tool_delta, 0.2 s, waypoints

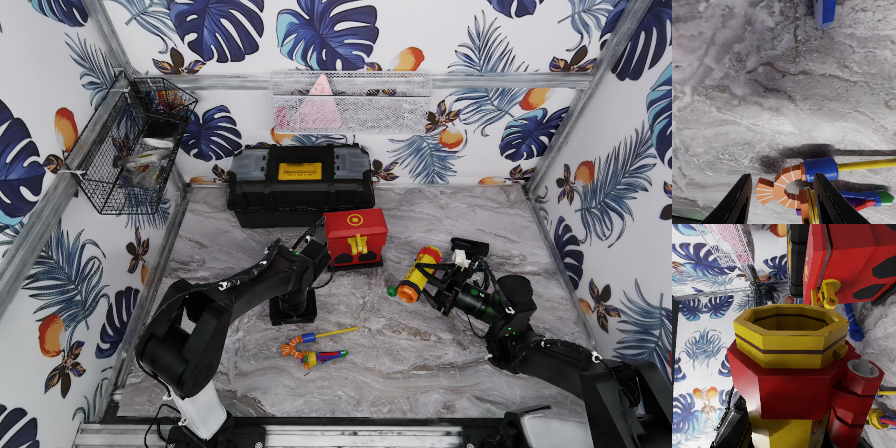R 177 688 415, -83 2 55, -4 100 -9, 41. L -106 832 377, -10 99 2, 99 10 13, 47. Camera 900, 0 78 63, 100 0 0

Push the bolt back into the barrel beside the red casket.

R500500500500500500459 L459487496496477493501
